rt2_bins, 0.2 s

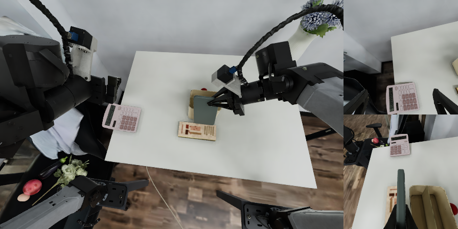R 324 -62 197, -4 84 -54, 99 -4 -13, 9. L 318 251 303, 79 1 -61, -12 -98 -18, 92. Camera 97 12 614, 38 10 -92, 12 -99 -6

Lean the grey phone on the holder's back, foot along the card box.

0 130 128 124 127 127 128 255 128 132 127 128 132 130 0
